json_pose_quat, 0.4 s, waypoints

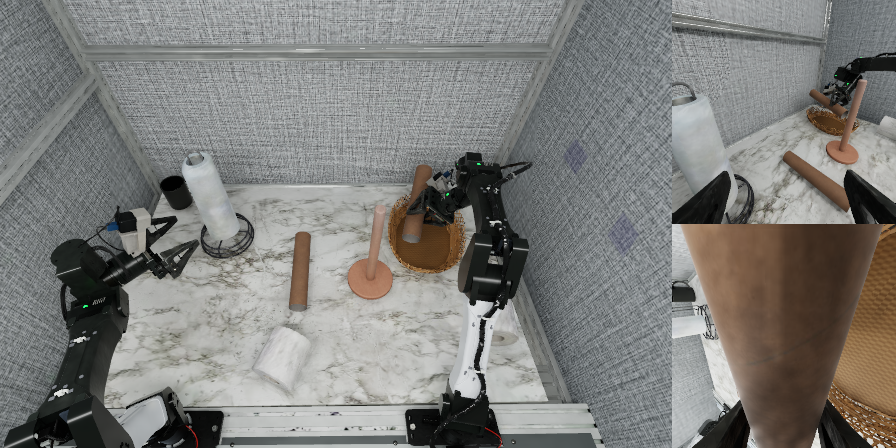R 495 -277 147, 22 62 -76, -11 -75 -65, 49. L 318 273 308, 70 -71 -1, -71 -70 2, 90. Camera -120 -50 882, 62 0 -78, -1 -100 0
{"right": {"position": [0.495, -0.277, 0.147], "rotation": [0.339, -0.933, 0.088, -0.086], "gripper": 0.049}, "left": {"position": [0.318, 0.273, 0.308], "rotation": [0.280, 0.657, -0.268, 0.646], "gripper": 0.090}}

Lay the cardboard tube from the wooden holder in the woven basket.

{"right": {"position": [0.487, -0.282, 0.116], "rotation": [0.342, -0.930, 0.133, -0.022], "gripper": 0.046}, "left": {"position": [0.317, 0.273, 0.308], "gripper": 0.091}}
